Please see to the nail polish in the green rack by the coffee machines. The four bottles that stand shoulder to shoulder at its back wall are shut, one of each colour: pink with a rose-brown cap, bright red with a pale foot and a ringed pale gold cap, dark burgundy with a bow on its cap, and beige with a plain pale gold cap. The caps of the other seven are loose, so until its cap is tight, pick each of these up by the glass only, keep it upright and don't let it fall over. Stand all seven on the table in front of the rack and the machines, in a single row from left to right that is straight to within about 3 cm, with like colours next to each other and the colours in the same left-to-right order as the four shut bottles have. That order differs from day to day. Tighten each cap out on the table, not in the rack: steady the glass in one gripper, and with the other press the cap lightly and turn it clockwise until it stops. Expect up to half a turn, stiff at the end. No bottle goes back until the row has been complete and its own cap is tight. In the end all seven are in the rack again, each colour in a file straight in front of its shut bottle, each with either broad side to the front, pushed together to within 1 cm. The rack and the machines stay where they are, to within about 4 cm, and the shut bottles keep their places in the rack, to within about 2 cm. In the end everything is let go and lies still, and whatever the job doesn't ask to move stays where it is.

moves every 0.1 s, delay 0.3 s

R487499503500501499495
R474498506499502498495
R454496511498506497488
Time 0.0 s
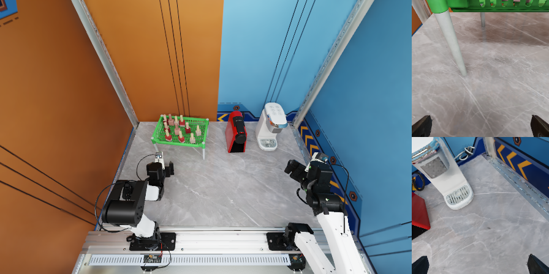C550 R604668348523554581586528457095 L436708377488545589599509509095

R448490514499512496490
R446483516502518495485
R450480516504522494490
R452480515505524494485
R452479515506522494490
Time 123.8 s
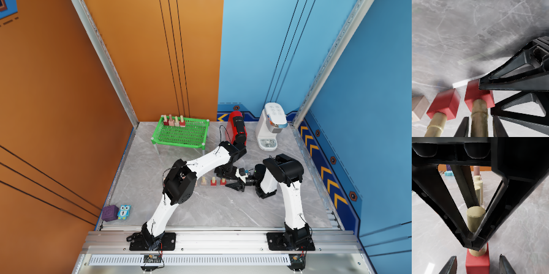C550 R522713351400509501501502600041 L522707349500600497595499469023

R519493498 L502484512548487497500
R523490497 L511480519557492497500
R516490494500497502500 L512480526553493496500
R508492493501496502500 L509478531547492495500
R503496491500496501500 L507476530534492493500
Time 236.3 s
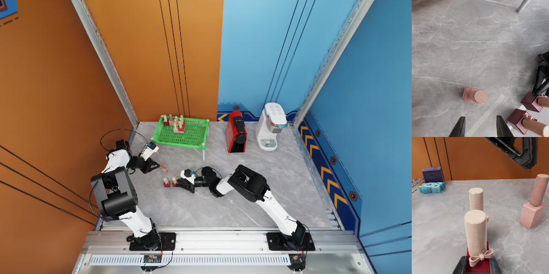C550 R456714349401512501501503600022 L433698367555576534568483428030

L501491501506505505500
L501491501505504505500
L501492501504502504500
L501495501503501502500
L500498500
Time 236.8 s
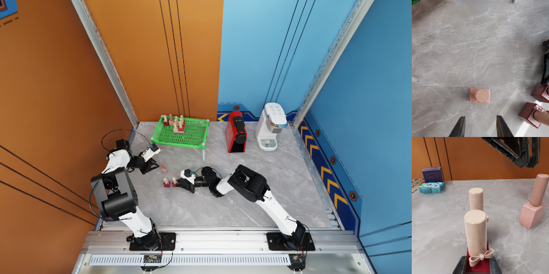C550 R456714349401512501501503600022 L432698368553577535560494420030

hold
hold
hold
hold
L507502505499501500500
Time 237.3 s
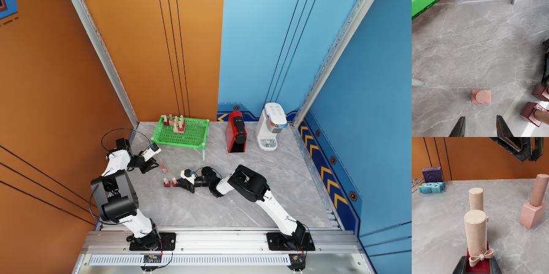C550 R456714349401512501501503600022 L433696368552577537559499419030

L514504509499503500500
L516514511
L514524513
L507528510
L504528507498498499500
L501517507
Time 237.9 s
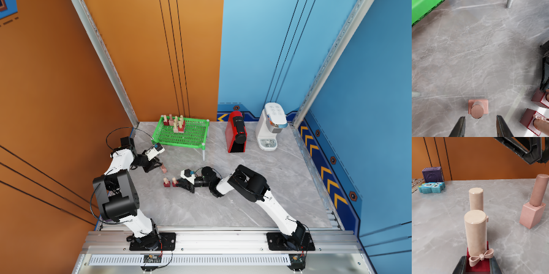C550 R456714349401512501501503600022 L437697370552577535555501417030

L499510506
L499507505
L500507503498498499500
L500508501497498499500
L500508501497499499500
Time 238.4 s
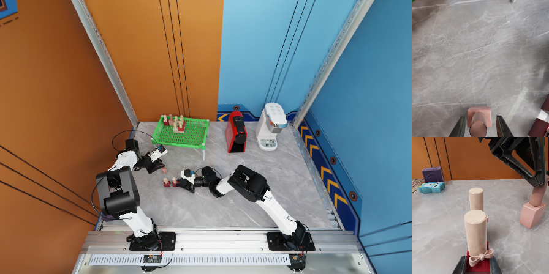C550 R456714349401512501501503600022 L438703371552577536555501417030

L500507500497499499500
L500504500498499499494
L500501500499500499494
hold
hold
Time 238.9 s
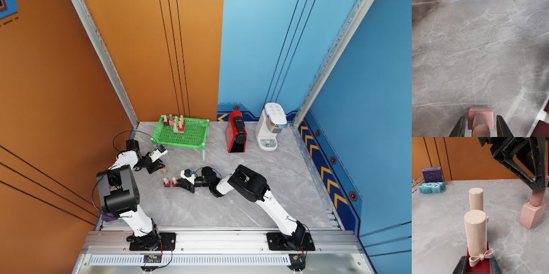C550 R456714349401512501501503600022 L438705372552578535556499417029

hold
L500498501
L500498501500500500476
L500498501500500500476
L500498501501500500486
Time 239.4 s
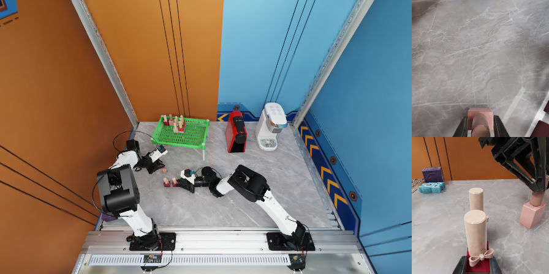C550 R456714349401512501501503600022 L438705372552578535557498418025

L500498501501500500486
L500498501501500500486
L500486501
L500474501
L500453502501497500490
L501438500501494500490
L503431499500483500490
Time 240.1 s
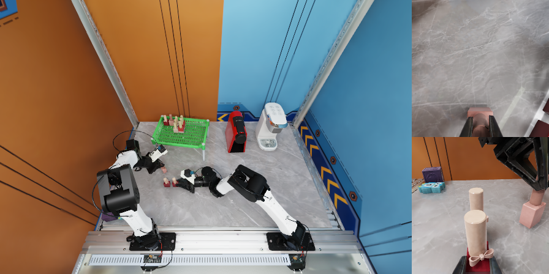C550 R456714349401512501501503600022 L438704372553578534557498418016

L505431499500474500490
L505438499498467499490
L501442503497463499490
L499449514497460499490
L498454523498459499490
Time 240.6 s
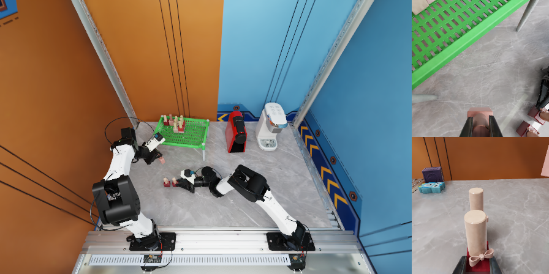C550 R456714349401512501501503600022 L439684375548577542565501424016

L500469539499460499490
L501480552500461500490
L497495563499467500490
L493502567500472501490
L488499566503479501490
